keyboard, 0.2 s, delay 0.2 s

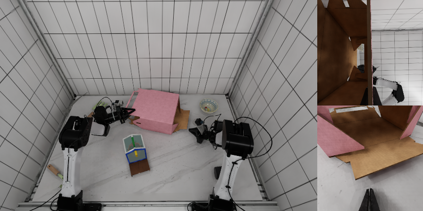R 192 886 561, -74 39 55, 59 0 81, 0. L -163 776 632, 93 -1 35, -1 -100 0, 3. Camera 898, -1 75 66, 100 1 0

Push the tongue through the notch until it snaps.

R> a10 r12 w5 k1 l1 L> x3
